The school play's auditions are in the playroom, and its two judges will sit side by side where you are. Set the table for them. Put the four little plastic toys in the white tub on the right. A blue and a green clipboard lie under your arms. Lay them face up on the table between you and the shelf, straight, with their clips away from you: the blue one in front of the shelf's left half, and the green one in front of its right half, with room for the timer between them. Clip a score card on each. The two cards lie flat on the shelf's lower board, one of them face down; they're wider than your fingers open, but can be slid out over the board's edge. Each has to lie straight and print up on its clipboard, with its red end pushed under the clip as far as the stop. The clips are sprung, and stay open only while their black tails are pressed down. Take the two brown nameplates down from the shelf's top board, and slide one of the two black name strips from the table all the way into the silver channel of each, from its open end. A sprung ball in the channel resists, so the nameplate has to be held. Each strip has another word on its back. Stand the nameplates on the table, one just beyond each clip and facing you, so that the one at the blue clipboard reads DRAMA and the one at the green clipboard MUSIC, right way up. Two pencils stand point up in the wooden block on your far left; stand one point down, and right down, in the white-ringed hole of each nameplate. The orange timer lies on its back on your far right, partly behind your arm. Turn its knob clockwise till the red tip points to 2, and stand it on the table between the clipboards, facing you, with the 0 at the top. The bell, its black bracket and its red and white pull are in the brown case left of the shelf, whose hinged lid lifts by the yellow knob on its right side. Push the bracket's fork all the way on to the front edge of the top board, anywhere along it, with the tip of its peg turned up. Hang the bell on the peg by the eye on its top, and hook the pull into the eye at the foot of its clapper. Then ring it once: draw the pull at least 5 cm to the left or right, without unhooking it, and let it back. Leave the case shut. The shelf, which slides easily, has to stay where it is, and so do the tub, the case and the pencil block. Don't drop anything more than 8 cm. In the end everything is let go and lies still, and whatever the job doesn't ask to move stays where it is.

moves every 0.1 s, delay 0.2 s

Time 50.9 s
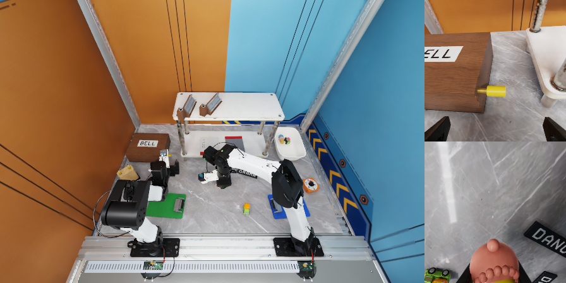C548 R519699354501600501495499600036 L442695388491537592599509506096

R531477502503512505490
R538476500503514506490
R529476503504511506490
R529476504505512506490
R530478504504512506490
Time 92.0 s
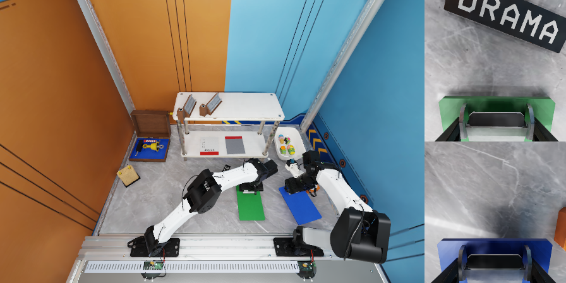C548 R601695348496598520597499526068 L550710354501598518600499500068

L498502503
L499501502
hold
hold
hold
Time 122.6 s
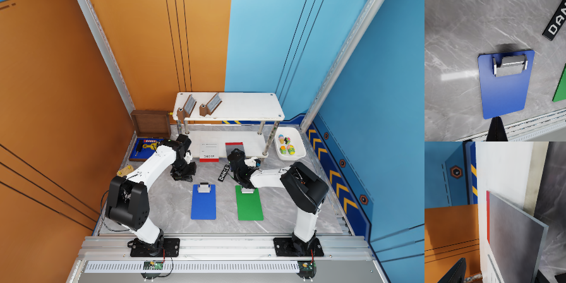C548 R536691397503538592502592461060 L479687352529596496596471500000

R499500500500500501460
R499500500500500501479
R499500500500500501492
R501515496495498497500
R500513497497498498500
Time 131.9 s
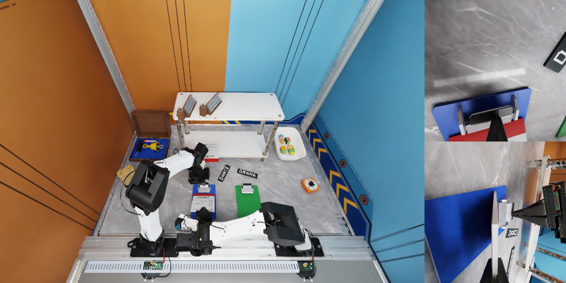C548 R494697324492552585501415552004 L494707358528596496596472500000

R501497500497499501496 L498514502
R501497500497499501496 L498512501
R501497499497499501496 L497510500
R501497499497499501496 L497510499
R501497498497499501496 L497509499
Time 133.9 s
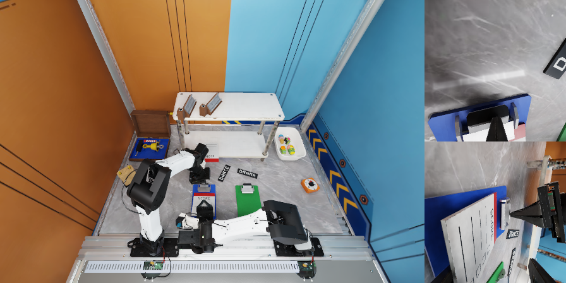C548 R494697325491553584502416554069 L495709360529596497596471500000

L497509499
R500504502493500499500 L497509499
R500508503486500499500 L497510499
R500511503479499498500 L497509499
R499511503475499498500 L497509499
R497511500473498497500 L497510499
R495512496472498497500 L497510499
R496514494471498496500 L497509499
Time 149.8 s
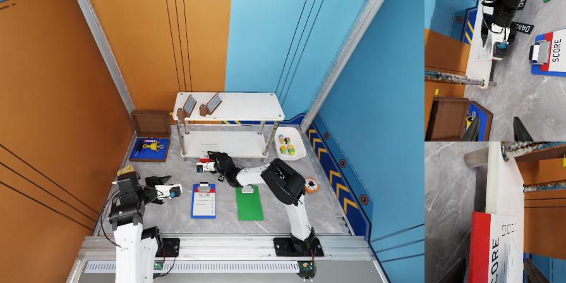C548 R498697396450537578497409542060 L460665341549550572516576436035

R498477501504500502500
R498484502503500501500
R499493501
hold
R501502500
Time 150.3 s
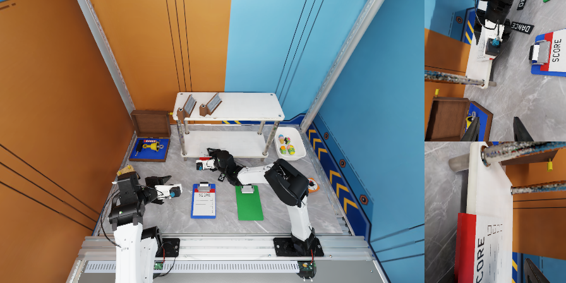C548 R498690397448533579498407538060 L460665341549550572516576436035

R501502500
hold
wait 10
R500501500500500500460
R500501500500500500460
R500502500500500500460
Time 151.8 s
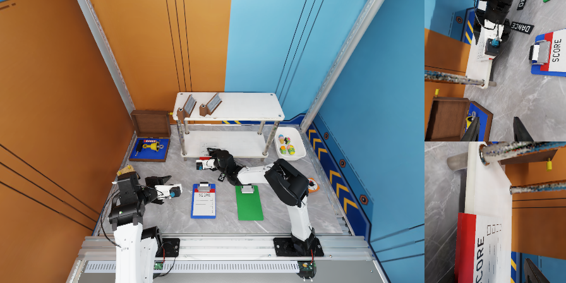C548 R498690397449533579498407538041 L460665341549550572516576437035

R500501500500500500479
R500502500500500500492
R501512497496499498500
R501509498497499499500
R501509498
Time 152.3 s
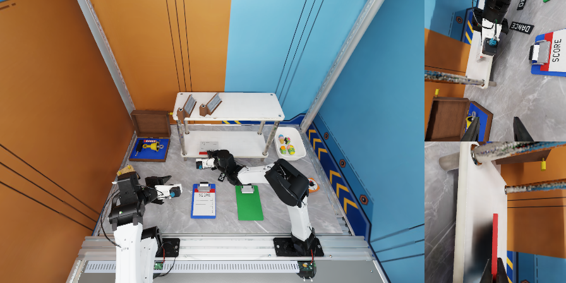C548 R498688398449531581499406535004 L460665341549550572516576437035

R500496495 L504497499495500494500
R500482492 L509494498490501488500
R503469489496499500496 L513492496486501482500
R505456487496499502496 L517494495482501477500
R510452483493498508496 L519495492481501475500
R515450479490497515496 L521493492480501474500
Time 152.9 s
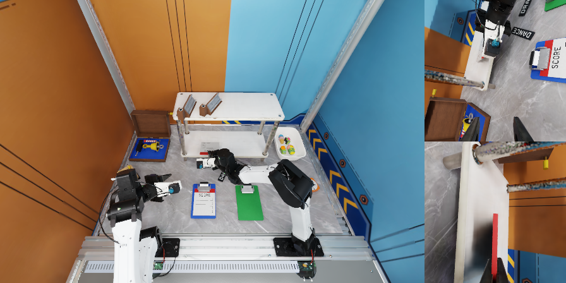C548 R500685395450537579497409541004 L462662342553550568524568431035

R520455476487497519496 L521492491480502474500
R523464474484496520496 L522491491480502474500
R523470476482497521496 L521491491480502474500
R521472475481496521496 L522491491480502474500
R518471474481495522496 L521489492480502473500
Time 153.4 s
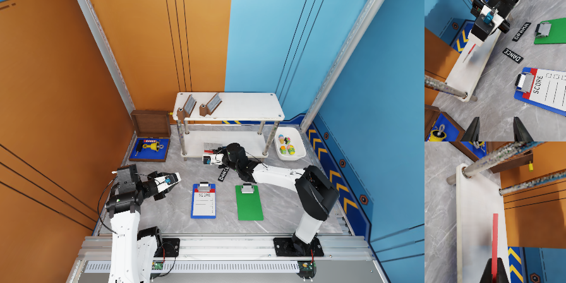C548 R506672387442539572511417554004 L466659341565547560539547421035

R516469473482495523496 L521489492480502473500
R515470473482495523496 L520487493481502473500
R514470473482495523496 L520486493482503474500
R513471474482494523496 L520488494481503474500
R513471474482494523496 L519490494480503474500
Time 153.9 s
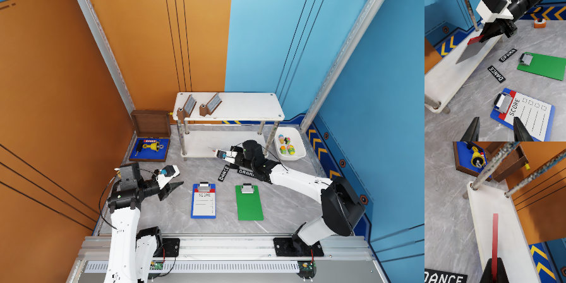C548 R516665378430540559529440575004 L473655339578537550549515414035

R512472473482494522496 L519492494480502474500
R510472473482494522496 L518492494480502474500
R509472473483493522496 L517491494481502475500
R509472474483494523496 L517487495482502475500
R508473475483494523496 L516487497481502475500
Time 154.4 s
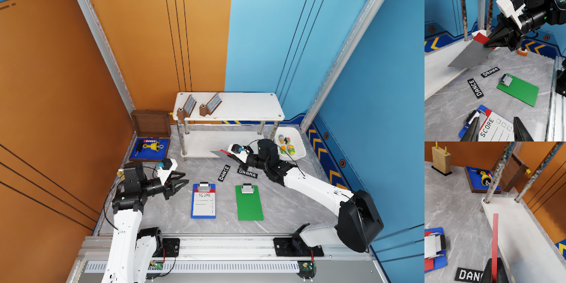C548 R523658370419535548539470587004 L479651337587524544548482414035

R507472475483494523496 L516487497481502475500
R506469476484494523496 L515486498482502475500
R506467477485494524496 L514485498482502476500
R504467478486494524496 L513484499483501476500
R504468479486494524496 L512483501484499477500
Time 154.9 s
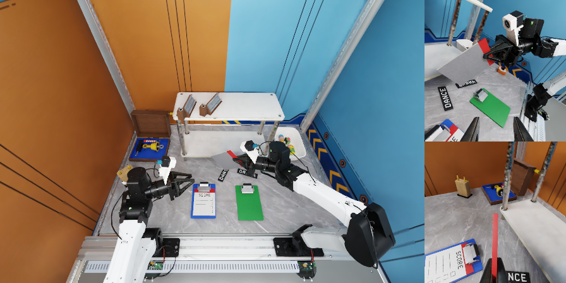C548 R527654362412528538540501592004 L485648335592508538538454420035

R503468479486494524496 L511483501484498477500
R503467480487494524496 L510482502484497477500
R502467480488495524496 L509483503484496476500
R502467481488495524496 L508484504484495476500
R501467482488496524496 L503489506488495482500
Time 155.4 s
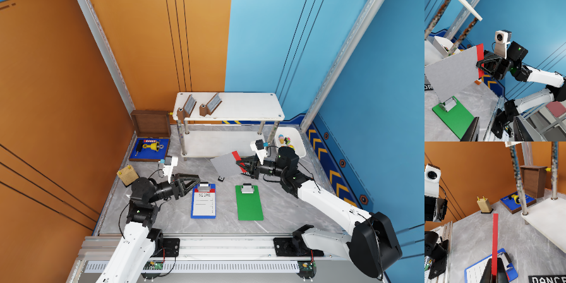C548 R529650355406513530533535588004 L491644333594492534519430431035

R501467483488496524496 L498492508493494488500
R500467483489496524496 L496497508497494493500
R499467483489497524496 L497502507498495496500
R499469486495498519496 L497506506498496498500
R499470489496499518496 L498507505498497499500
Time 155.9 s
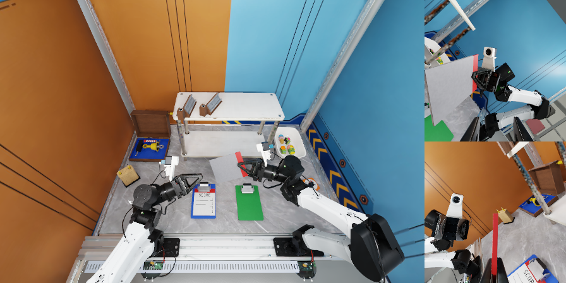C548 R529647350404497527519563575004 L493639333591480537508421439035

R500472492496500517496 L499506504
R500476492495500517496 L500503502
R499479493494501517496
R499481495493501517496
R499480495493502517496
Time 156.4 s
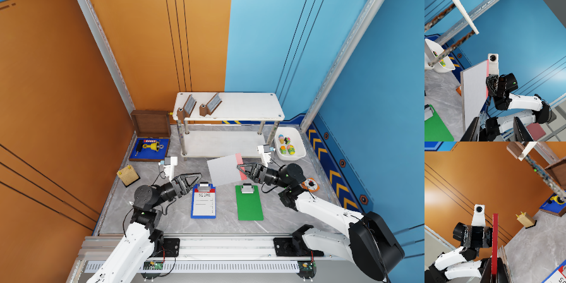C548 R527642345404484524504576565004 L493640334589479541508420441035

R501481498497503514496
R503481499501503510496
R504483501504504507496
R504485501505503505496
R503487501506503505496
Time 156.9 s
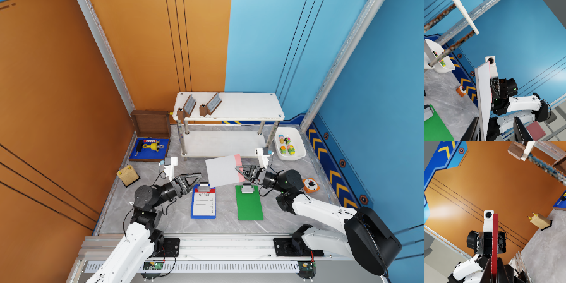C548 R526641343406476526494583555004 L493640334589479541508419441035

R503487500506503504496
R503489500505503503496
R502493500504502502496
R501495499503501501496
R501496499
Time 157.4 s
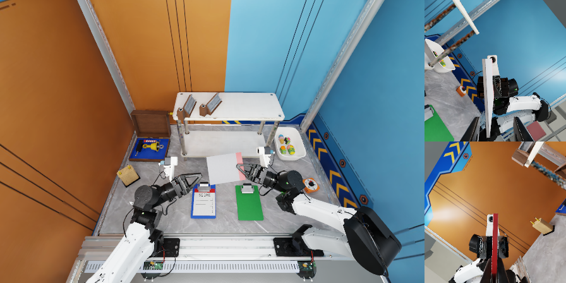C548 R527639344408472528492582557004 L493640334589479541508420441035

R500498499
hold
hold
hold
hold
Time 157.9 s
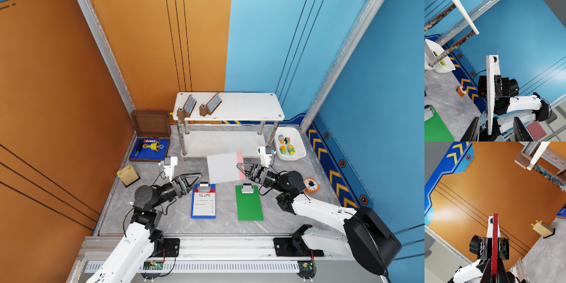C548 R527638344408471528492581559004 L493640334589479541508420441035

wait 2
L507499504
L515498509
L519496512
L515488514503497498500
L510478513507496496500
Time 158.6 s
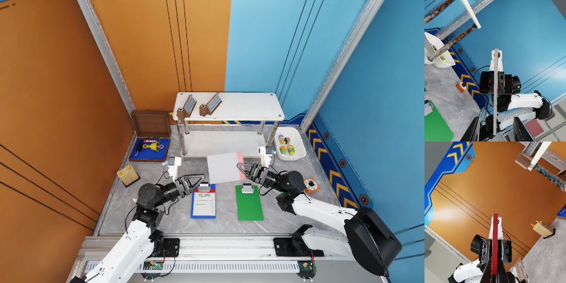C548 R527638344408471528492581559004 L498645336591485538508416446035

L504473509509495495500
L503474508509496496500
R500498499 L502475506508496496500
R500498499 L504475507507497496500
R500498499 L505476506507497496500
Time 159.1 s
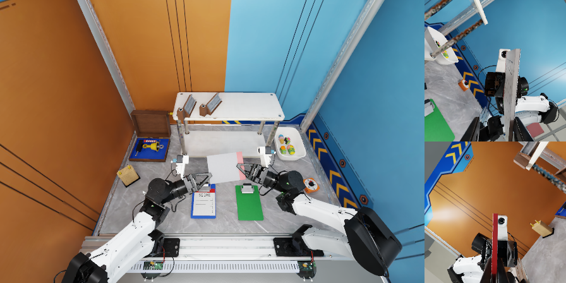C548 R527638344408472528493581558004 L502645339591485539510416446035

R500498499 L505478507506497496500
R500498499 L504478507507497496500
R500498499 L501477506507497496500
R500498499 L499478504506497496500
R500498499 L497479503506497496500
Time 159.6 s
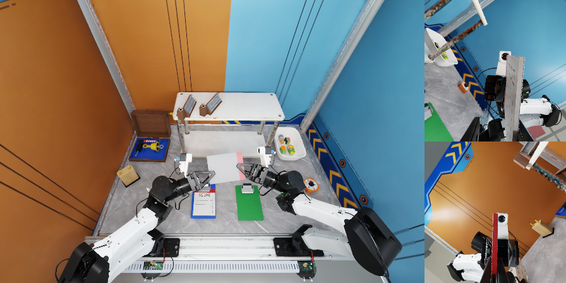C548 R527638344408472528493581558004 L505645340591485539510416446035

L497479502506498496500
R500498499 L497480502505498496500
L497480502505498496500
L498482502505498497500
L498487501503499498500
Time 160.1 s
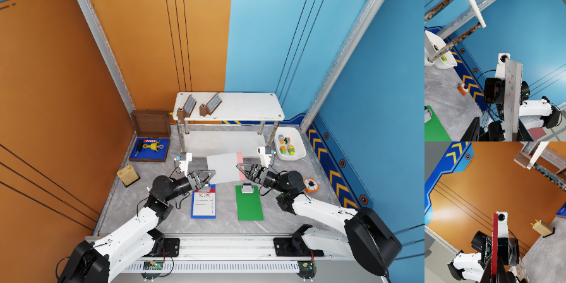C548 R527638344408472527492581558004 L505644341590484540510417445035

L499494500
hold
hold
hold
L500500500500500500464
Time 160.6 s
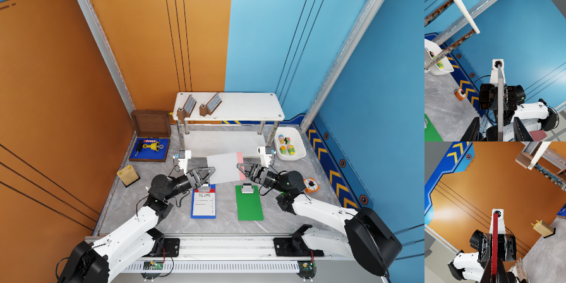C548 R527638343408471527492581559004 L505640341590480540508419442035

L500501500500500500464
L500501500500500500486
L500502500
L500502500
L500502501
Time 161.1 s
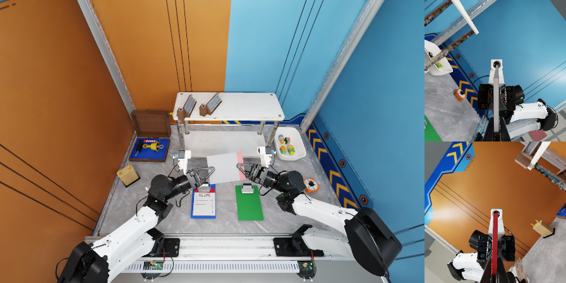C548 R527638343408471527492580559004 L505639341590480540508419441005

L500502501
L500502500
L500502500
L500502500
L500502501
L500502501
L500502500
hold
L500502500
L500502500
L500502501
L500502500
L500502500
L500502500
L500502501
L500502501
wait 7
R500500501500500500534
R500500501500500500535
R500501501500500500524
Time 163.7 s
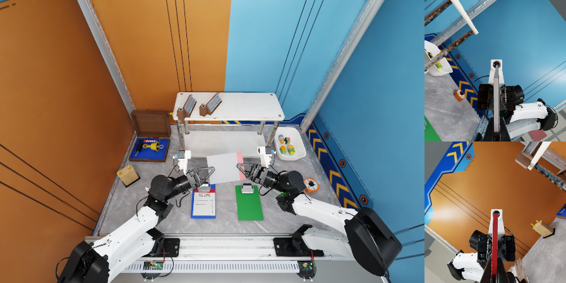C548 R527637343408471527492581558013 L505639341590480540508420441005

R500504502 L499496498
R506508500 L499494498
R512510498 L499494498
R524515492 L499494498
R535520487 L499494498
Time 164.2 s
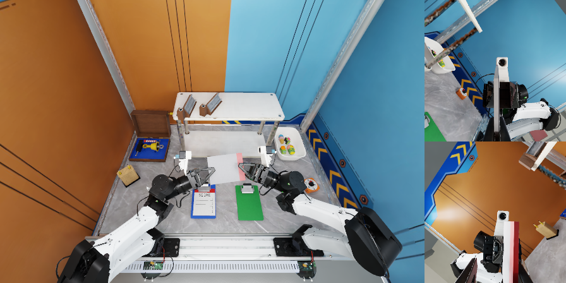C548 R527636343409469527490580559037 L505641341590482540509419443005

R530527489496499492500 L499495499
R519530493493497487500 L500496499
R508535498489496481500 L500497500
R503546505485497477500 L500497500
R501551508482498474500 L500497500
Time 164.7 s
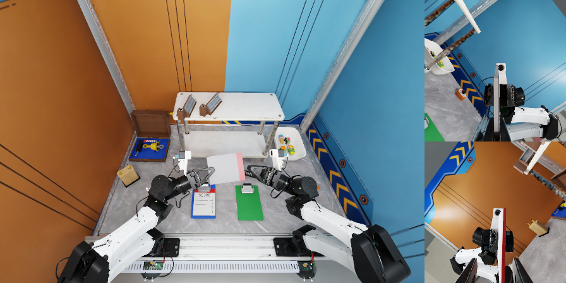C548 R539639341408473529496580560037 L505640341590481540509419442005

R502552509481499473500 L500497500
R503554508481499472500 L500497500
R505555507481499472500 L500497500
R506557505481499472500 L501497499
R507558504480499472500 L501497499
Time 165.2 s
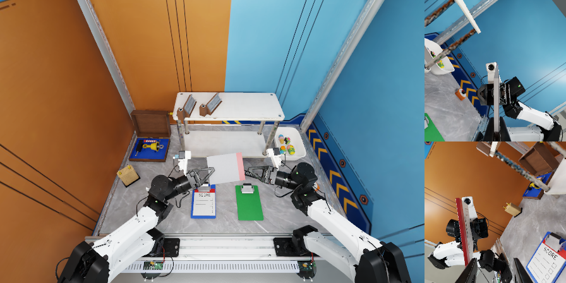C548 R540650346405504532519586547037 L505640341590481540509419442005

R509556502481500472500 L501497499
R510553502482500472500 L501498499
R511551500483500473500
R511550500483500473500
R511549498483500473500
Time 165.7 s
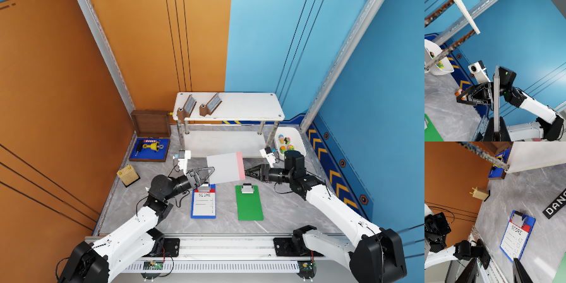C548 R541664351412538529546584530037 L505640341589480540508419442005

R511546498484499473500
R512545498484499473500 L508507494505500507496
R513544498484499473500 L517515487509500513496
R514543497484499473500 L523521482513500519496
R515542496484499473500 L523526484515498522496
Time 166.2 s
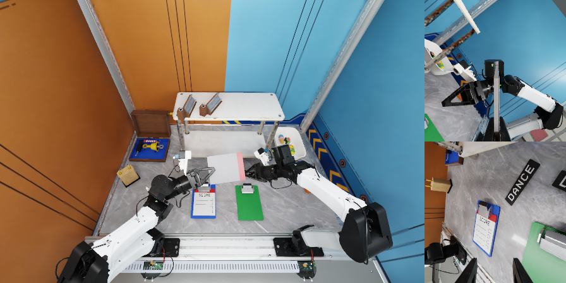C548 R543678356429567521570570515037 L506640340590481539509420440005

R515541496483500473500 L520529489516496524496
R515541496483500473500 L519531492517495525496
R516540495483500473500 L517530494517495526496
R517539494482500472500 L516529495518495526496
R516528490486500479500 L514529496518495526496
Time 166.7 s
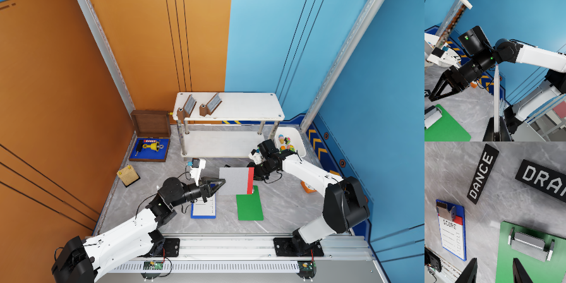C548 R545691360452587510588548505037 L516646331594496534524436427005

R514518487489500486500 L514531497518495526496
R514510483492500492500 L512531498517496527496
R510507485493500494500 L512529499518496527496
R508506486493500496500 L511526499518496527496
R507505486493500496500 L510526498518497526496
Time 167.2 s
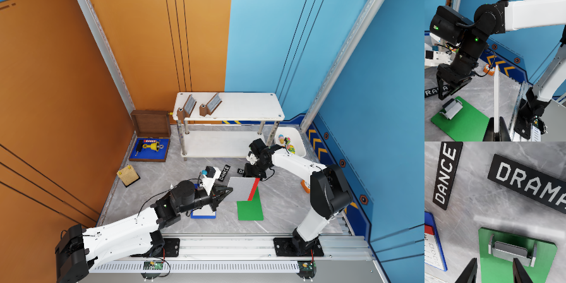C548 R547699361468595503595532502037 L523653327592514536539462416005

R506505488494499497500 L509526499518497526496
R504504491495500498500 L508526500518497527496
R502503495497500499500 L508525500518497527496
R501503497 L507524500518497526496
L506525501519497526496
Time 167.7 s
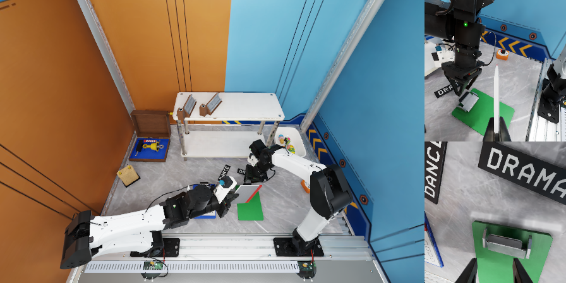C548 R549699358471596498596529500037 L529659324585532541546492411005

L506525501519497527496
L507525501519498527496
L507524501518498526496
L506524501518498526496
L506525500518497526496
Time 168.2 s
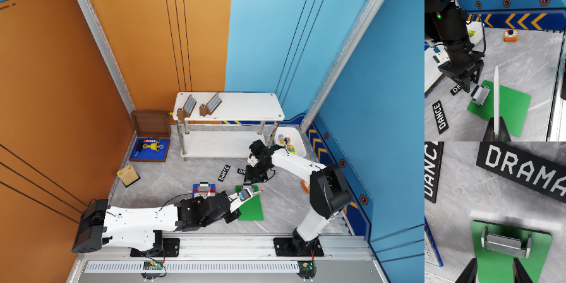C548 R549700358471596497596529500037 L534665322575545549543523413005

L507525499519497527496
L507526499519497527496
L506526500519497527496
L505526500519497527496
L506527499519498527496
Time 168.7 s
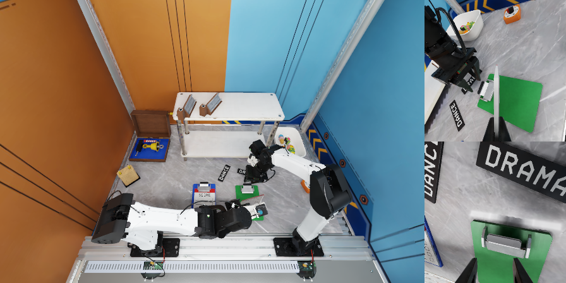C548 R549700358471596497596529500037 L541673318560553560532553421005

L507527498520498527496
L507529497520498528496
L507530497520497528496
L504530502518497525496
L499529507515497521496
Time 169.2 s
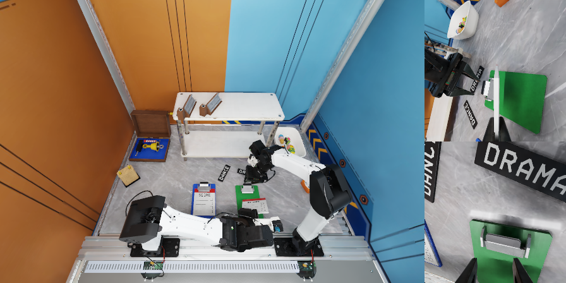C548 R550700358471596497596529500037 L549680315548554569516572432005

L494527511513497518496
L492522512510498514496
L492518513507498510496
L491515512506498508496
L491516513505498507496
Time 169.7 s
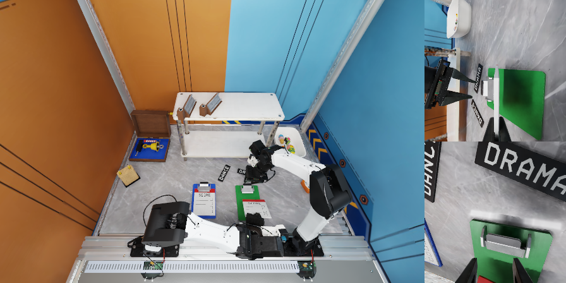C548 R549700358471596497596529500037 L552688315538553576502581442005

L490520513505498507496
L489523513504498508496
L487525512504498508496
L487524510504498509496
L487521508503498509496
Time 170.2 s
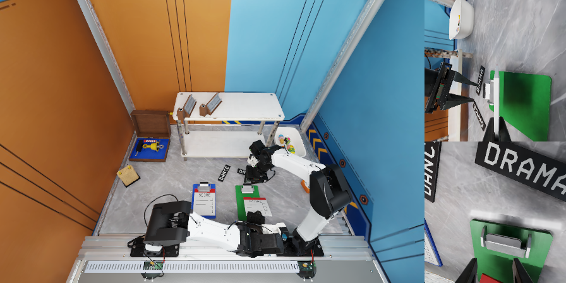C548 R549700358471596497596529500037 L554688318539551576504582443005

L487519507503499508496
L487518507503498508496
L486518506503498508496
L486518506503498508496
L487517505503498508496
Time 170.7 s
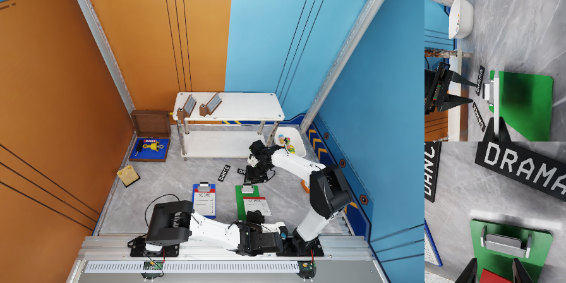C548 R549700358471596497596529500037 L553690319539551577504582443005

L491512504502499506496
L495505503502499504496
L497500501
L498499501
hold
